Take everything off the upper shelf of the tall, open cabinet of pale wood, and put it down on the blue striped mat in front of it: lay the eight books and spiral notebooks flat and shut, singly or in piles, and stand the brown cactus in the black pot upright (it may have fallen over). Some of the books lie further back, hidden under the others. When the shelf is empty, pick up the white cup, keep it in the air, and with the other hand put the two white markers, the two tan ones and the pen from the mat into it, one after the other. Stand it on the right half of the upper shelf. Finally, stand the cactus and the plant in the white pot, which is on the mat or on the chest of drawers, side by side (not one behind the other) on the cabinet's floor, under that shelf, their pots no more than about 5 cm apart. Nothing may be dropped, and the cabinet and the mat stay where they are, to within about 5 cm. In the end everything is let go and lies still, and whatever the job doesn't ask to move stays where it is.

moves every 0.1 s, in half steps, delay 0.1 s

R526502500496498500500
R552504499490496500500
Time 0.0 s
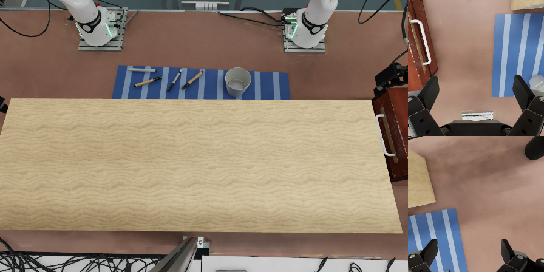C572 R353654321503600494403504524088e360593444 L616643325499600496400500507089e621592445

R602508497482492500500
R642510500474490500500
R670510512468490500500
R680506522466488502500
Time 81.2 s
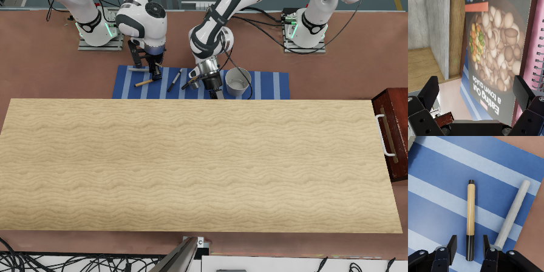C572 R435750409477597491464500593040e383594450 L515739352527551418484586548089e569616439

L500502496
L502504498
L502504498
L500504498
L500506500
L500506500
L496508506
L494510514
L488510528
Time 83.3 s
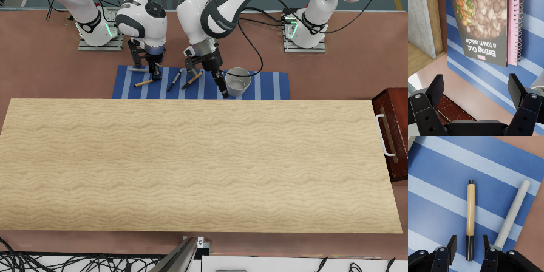C572 R435750409477597491464500593040e383594450 L518716366539580455488553584076e584603444

L524482534598500519494
L520492534592504537488
L522494534585504553494
L526500534573504567489
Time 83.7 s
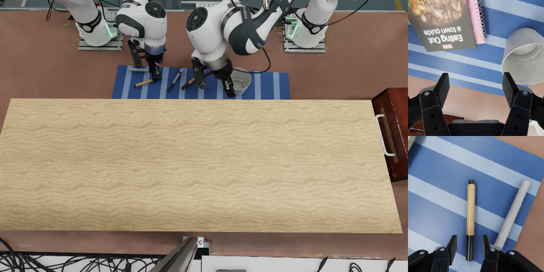C572 R435750409477597491464500593040e383594450 L524714371531595499485506599064e590602438

L528498534563504577495
L534508536543500590490
L540518540525496596500
L548532539499488596494
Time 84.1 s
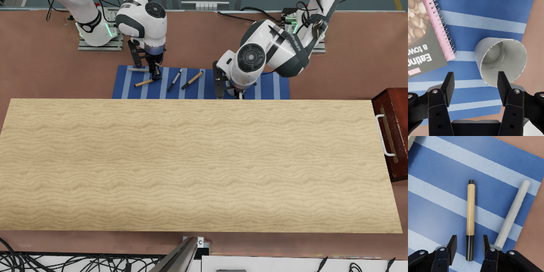C572 R435750409477597491464500593040e383594450 L527717374494594533493466594053e600600435

L554542539479482592500
L558544539467476582500
L560542537463474572500
L554532527467476554500
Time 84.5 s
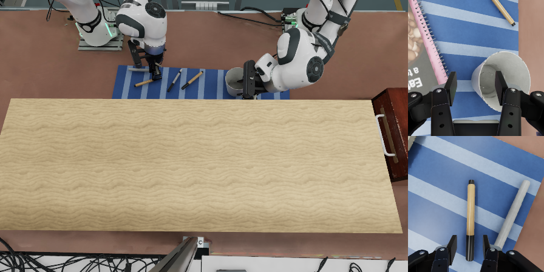C572 R435750409477597491464500593040e383594450 L532725378447580528503468595050e609595440

L546522515470480540500
L532504504480486522500
L520492494486490512500
L512484488490492504500
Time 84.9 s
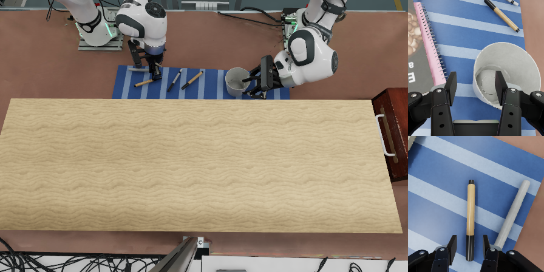C572 R435750409477597491464500593040e383594450 L537730382430569516502479598050e611593443

L508482488492492504500
L508482490494492502500
L508484490494492502500
L510486494494494500500
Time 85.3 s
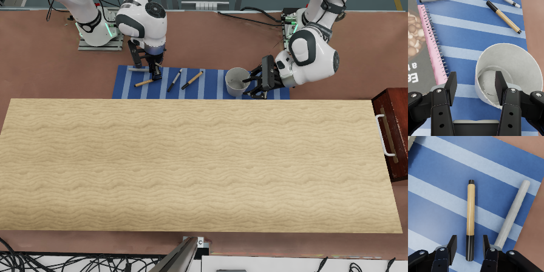C572 R435750409477597491464500593040e383594450 L537730381428568514501481598050e611593443

L510490500
L506494502
L502498502
hold
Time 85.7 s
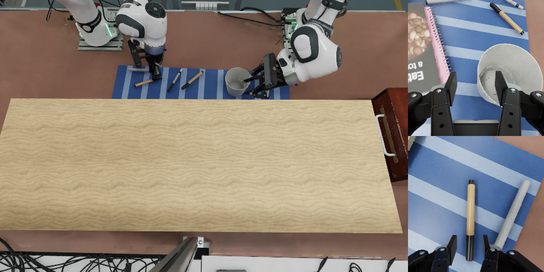C572 R435750409477597491464500593040e383594450 L538728381428569510498483599050e612592446

L498504498
L498504498
L498504498
L498504498
L498504498
L498504498
L498504498
L498504498
L486522502
L476540504
L466556508
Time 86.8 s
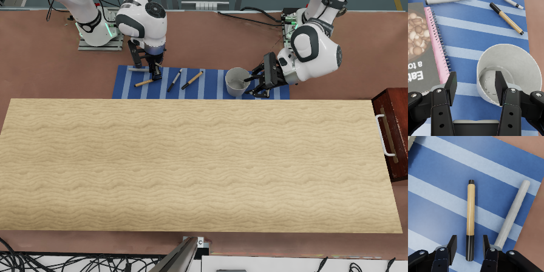C572 R435750409477597491464500593040e383594450 L538728381428569510498483599050e612592446

L460566508
L456566505
L454564501
L464546496
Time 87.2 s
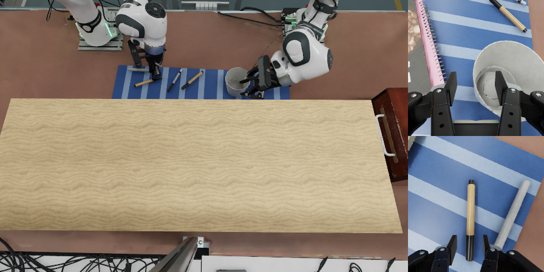C572 R435750409477597491464500593040e383594450 L534736384428569510498483599050e609595440

L474528494
L484514492
L488504492
L490500492500500500460
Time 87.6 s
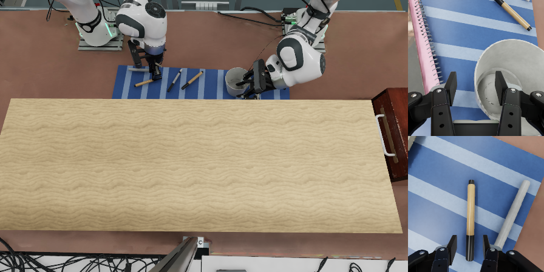C572 R435750409477597491464500593040e383594450 L532741384428569511498482598050e607597435

L492500494500500500460
L492502496500500500460
L494504498500500500469
L498504498500500500484
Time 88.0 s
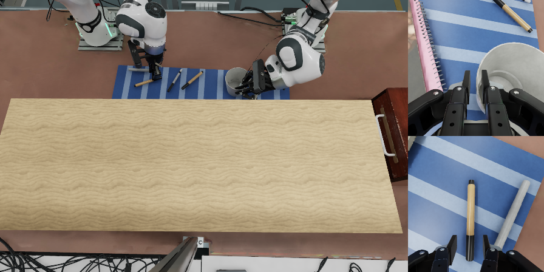C572 R435750409477597491464500593040e383594450 L531740383428568511498483599012e607597435

L500504498500500500493
L502504498502500500494
L502504498502500500494
L502504500
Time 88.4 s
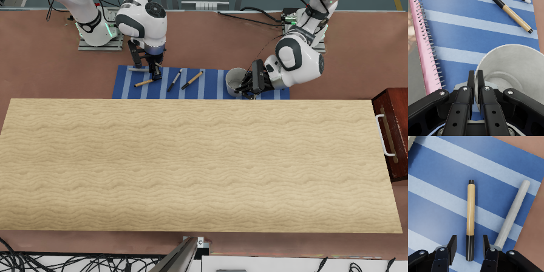C572 R435750409477597491464500593040e383594450 L530740383428568511499483599007e606598435

L502504500
L502504500
L502504500
L502504502
L502504502
L502504502
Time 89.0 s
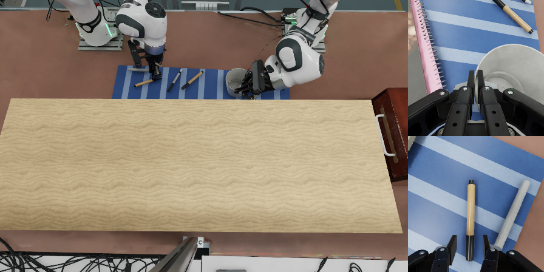C572 R435750409477597491464500593040e383594450 L530740383428568511498483598007e606598435

L502504502
L502504502
L502504502
L502504502
L502504502
L502504502
L502504502
L502504502
L502504502
L502504502
L500488502
L500470502
L482454504498502498494
L464436506
L446424513496506498494
L438416517494506498494
L444418517492506496494
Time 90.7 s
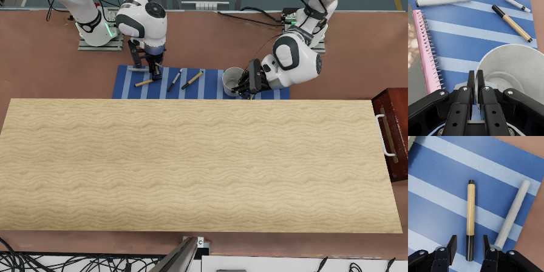C572 R435750409477597491464500593040e383594450 L525736382427568511499483599007e606597436

L452426517492506496494
L472442514494504496494
L490456512496502496494
L502468510
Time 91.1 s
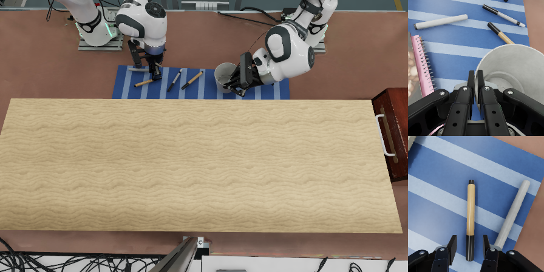C572 R435750409477597491464500593040e383594450 L517730383428568511501485599007e605596440

L506472510
L506474510
L506474510
L506474510
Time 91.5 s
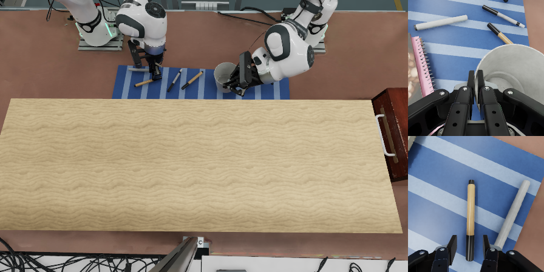C572 R435750409477597491464500593040e383594450 L517729383428569511501485599007e605595441

L506478510
L510486510
L510496506
L508502502
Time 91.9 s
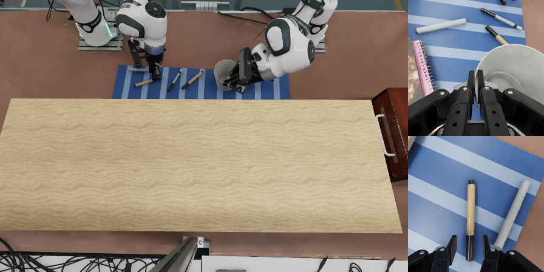C572 R435750409477597491464500593040e383594450 L517726384429569510501487599007e606594444

L504504498
L500504496
L496504496
L496502498
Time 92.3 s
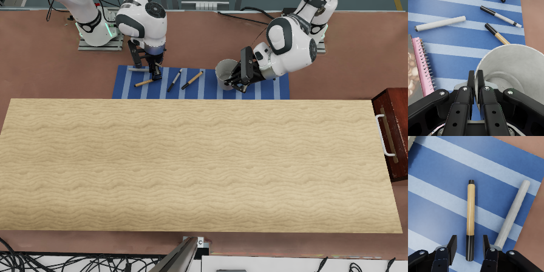C572 R435750409477597491464500593040e383594449 L518726384429570510501487599007e606593445

L494502498
L494504498
L496502498
L496504498
L496504498
L496504498
R500514498 L496502496
R500528498 L496502496
R500540498 L496500496
R502550498 L496500496
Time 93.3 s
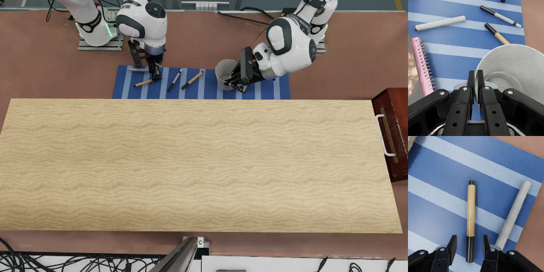C572 R434751409477597491464500593040e384595449 L518726385429570510501486599007e606594445

R504546498
R508538498
R510524496
R514514494
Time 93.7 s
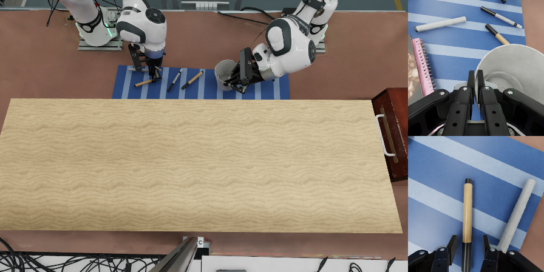C572 R433757409477597491464500593040e387597445 L517726384429570510501486599007e606594444

R514506494
R512504494
R512504496
R510504496
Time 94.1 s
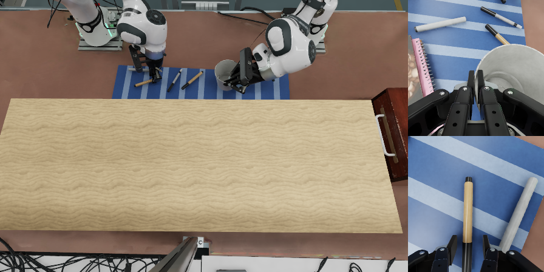C572 R433758409477597492464500593040e388597444 L517726384429570510501486599007e606594444

R510504496
R508504498
R504504500
hold
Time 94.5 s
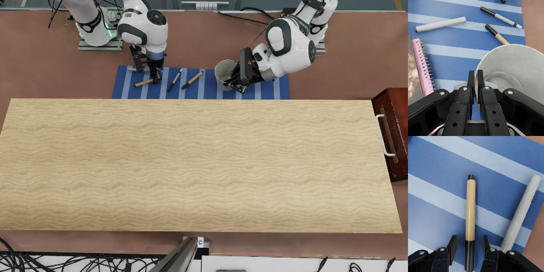C572 R435758408477597491464500593040e388598443 L517726384429569511501486599007e606594444

hold
hold
hold
R500498500500502500460
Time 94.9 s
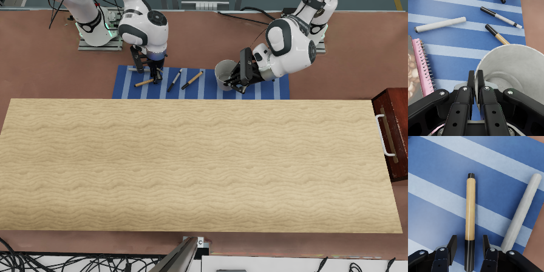C572 R435759409477597491464500593040e389598443 L517726384429569511501486599007e606594444

R500498500500502500460
R500498500500502500460
R498498500500500500476
R498498500500500500486
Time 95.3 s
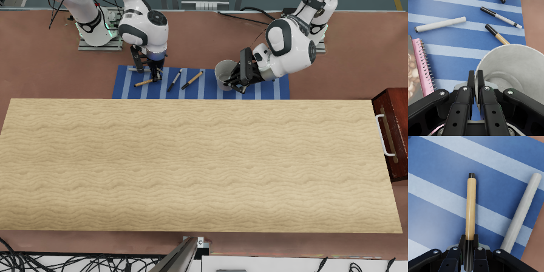C572 R435759409477597491464500593014e388598443 L517726384429569511501486599007e606594444

R498498500500500500486
R498498500500500500486
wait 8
R502472500
R506448500500500498490
R540412500506498486490
R572380497512496474490
R598356495516494466490
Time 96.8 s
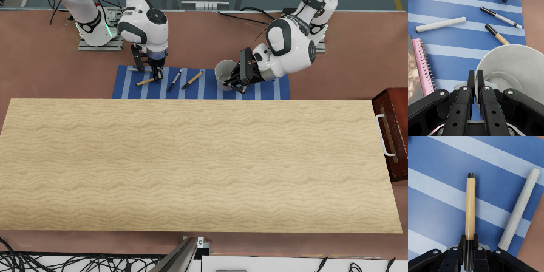C572 R439754409482598494465499594014e386596446 L517726384429569511501486599007e606594444

R608346491516492460490
R614350493518492458490
R620358495519492456490
R628368497521492456490
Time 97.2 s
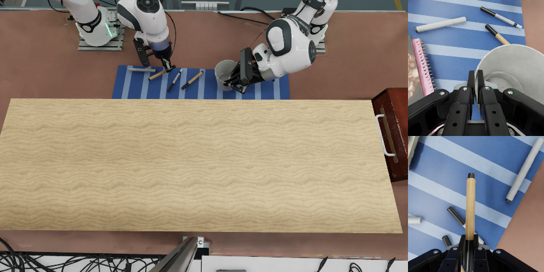C572 R457733407505600502463499593014e379592456 L517726384429569511501486599007e606594444

R636376498523490454490
R646382500525490450490
R652388502527488448490
R660396502529488446490
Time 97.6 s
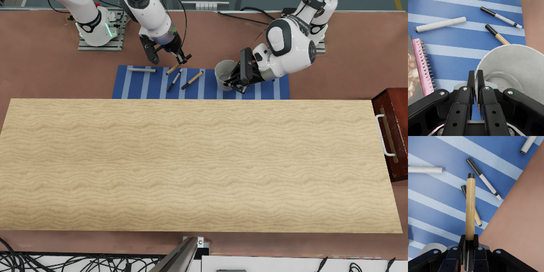C572 R477715406530595513461500592014e377591459 L517726384429569511501486599007e606594444

R670406500531488444490
R682422496531488442490
R690434490533488440490
R690448488533488442490
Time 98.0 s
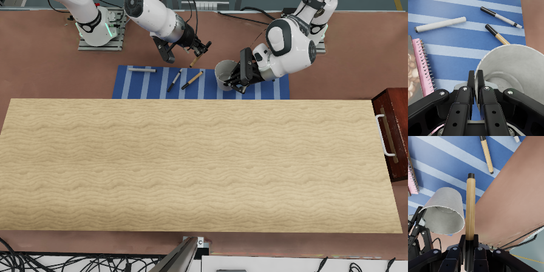C572 R499699406554580525457501590014e380592455 L517726384429569511501486599007e606594444

R686456486533488442490
R642496484525490454490
R600532485520492464490
R556562487514494478490
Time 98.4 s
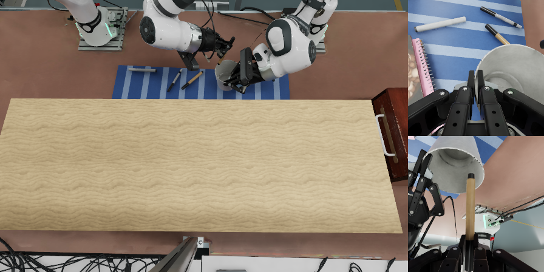C572 R521694405570561536454500589014e389598443 L517726384429569511501486599007e606594444

R528574494510496486490
R516574496508498488490
R510572498506498490490
R510568498504500490490
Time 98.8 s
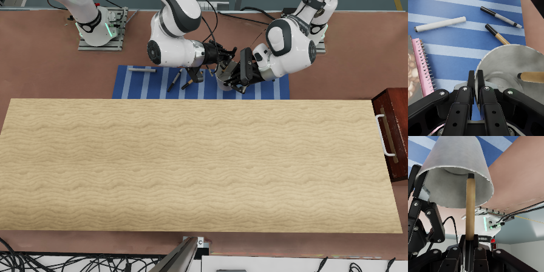C572 R523707404572556540452499588014e395605435 L517726384429569511501486599007e606594444

R508566496504500492490
R512544496502502492490
R514520496502502492490
R518502496502502492490
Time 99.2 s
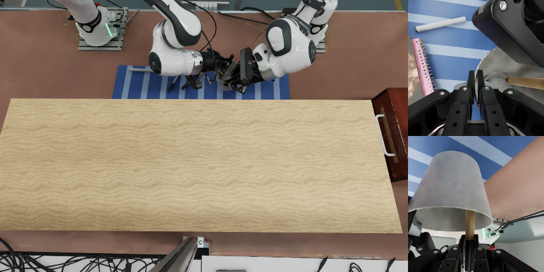C572 R522717404572556541451499587014e397608431 L517726384429569511501486599007e606594444

R520490496502502492490
R520488496502502492490
R520490496502502494490
R516494496502502494490
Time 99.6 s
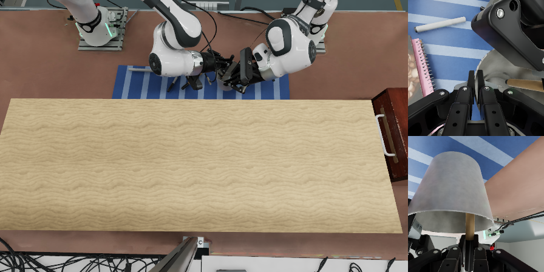C572 R523717404573555541451500587014e397609430 L517726384429569511501486599007e606594444

R512500496
R506504498
R502506498
hold
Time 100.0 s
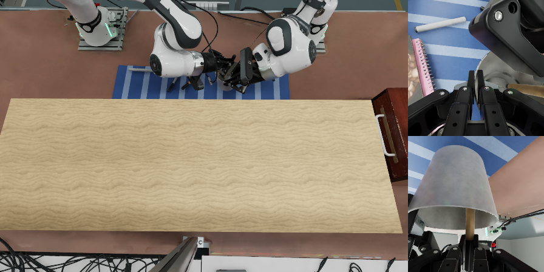C572 R524717404574553541452500588014e397610429 L518726384429569511501486599007e606594444

hold
hold
R500496502
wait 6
R498498502500500502522
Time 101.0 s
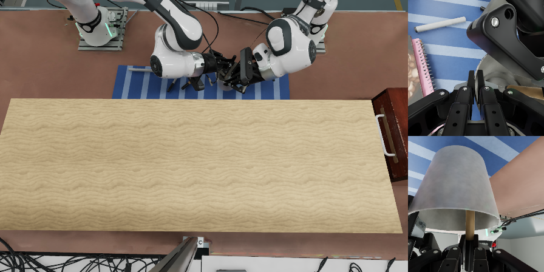C572 R525717403575553541452500588014e398610428 L518726384429569511501486599007e606594444

R498498502500500502522
R498498502500500502522
R498498502500500502514
hold
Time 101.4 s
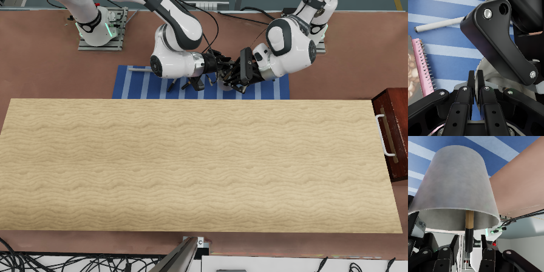C572 R525717403575553541452500588035e398610428 L518726384429569511501486599007e606594444

hold
hold
hold
hold
hold
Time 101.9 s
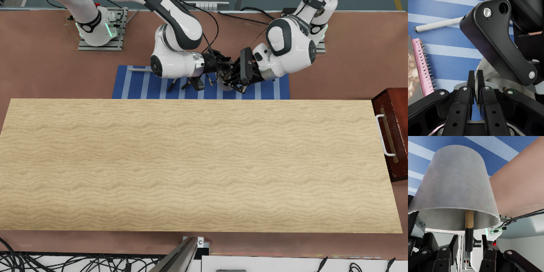C572 R525717404575553541452500588036e398610429 L518726384429569511501486599007e606594444

hold
R496502500
R486486494
R476468490
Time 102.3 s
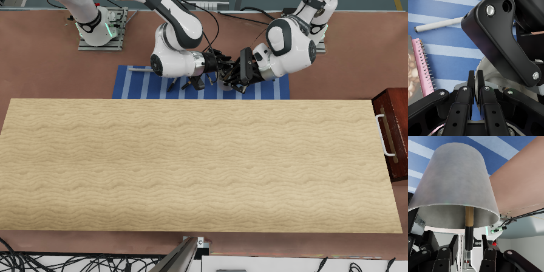C572 R525716404575553541452500588036e397609429 L518726384429569511501486599007e606594444

R456448487494496504500
R436434491492492508500
R402446509478482522500
R376464525466474534500
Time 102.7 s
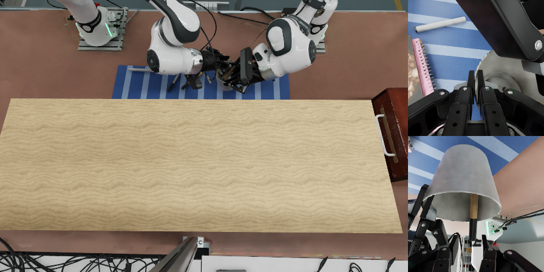C572 R521711401572557539451502587036e395606433 L518726384429569511501486599007e606594444

R356492542457468547500
R347514552451464553500
R345546554447462555500
R347570550445462555500
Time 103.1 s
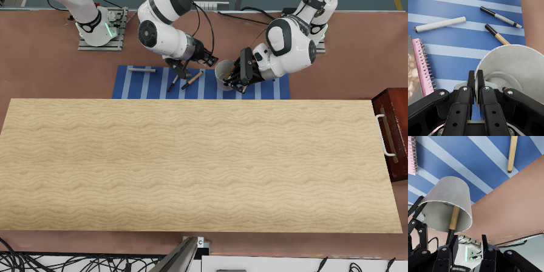C572 R502709404549580533436508577036e387597444 L518726384429569511501486599007e606594444

R354596544447464553500
R362614540449466551500
R372626535453468547500
R380634533456468543500
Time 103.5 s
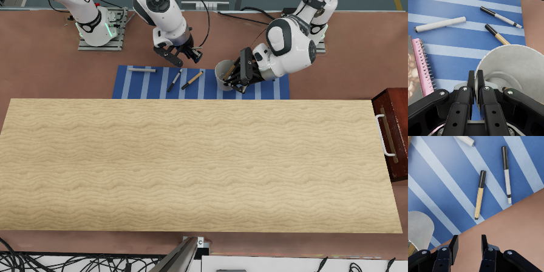C572 R482722410519597513421507561036e384593453 L518726384429569511501486599007e606594444

R394632529462470536500
R408632525468474532500
R442620517482482522500
R472610508494490512500
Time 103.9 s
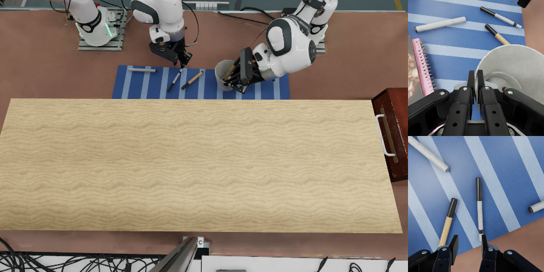C572 R466739414499600492413503549036e386594453 L518726384429569511501486599007e606594444

R492580500502494506500
R500554494504496504500
R502534494502496504500
R506522494
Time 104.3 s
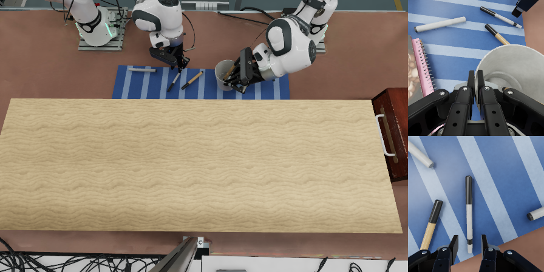C572 R463748416497599490412502547036e390597450 L518726384429569511501486599007e606594444

R506518494
R504518496
R502520496
R502518498
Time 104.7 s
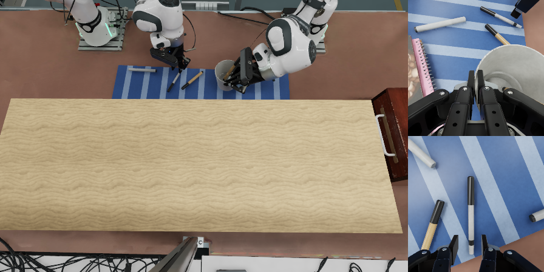C572 R463749415496599490411502546036e391597449 L518726384429569511501486599007e606594444

R500512498
R500506500
hold
R498494500
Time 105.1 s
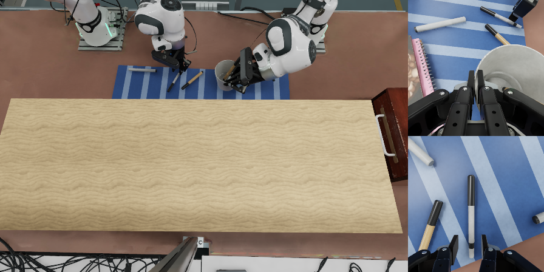C572 R464751415495599491411500546036e393599447 L518726384429569511501486599007e606594444

R498494500
R498494500
R496494500
R496494500
R496494500
R496494500
R496494500
R496508500
R496522500
R496534500
R496546504
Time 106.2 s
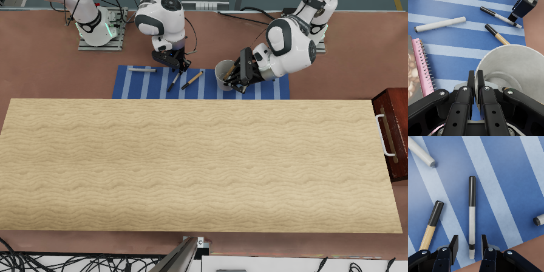C572 R464752414495599490411500545036e394599447 L518726384429569511501486599007e606594444

R500550506
R504548508
R506540508
R508530506
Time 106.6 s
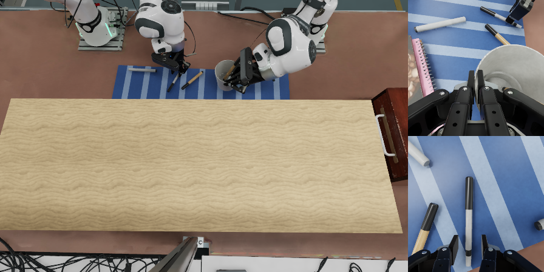C572 R462755414494599489410499544036e396600446 L518726384429569511501486599007e606594444

R510522504
R510518502
R510516502
R510516502
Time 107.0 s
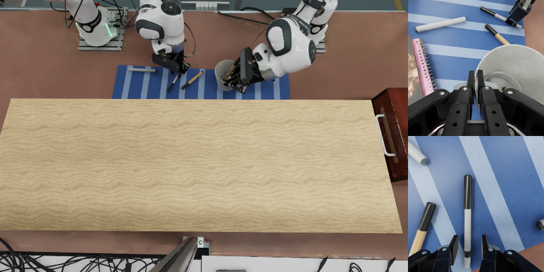C572 R462757415495599490411500545036e397601445 L518726384429569511501486599007e606594444

R508514502
R506508500
R504504500
hold
